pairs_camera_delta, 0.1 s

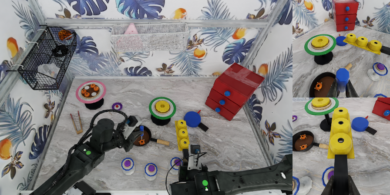R 168 259 718, -3 -26 96, 100 3 4, 22. L -25 144 732, 79 -15 60, 53 67 -53, 14. Camera 874, 1 -62 -78

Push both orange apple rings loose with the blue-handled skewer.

R: position x=+31 y=-14 z=+13 rotation rx=+1.0 ry=+6.6 rz=+4.1 grip=-22 | L: position x=+1 y=-4 z=+22 rotation rx=+5.1 ry=+7.1 rz=+5.4 grip=-14
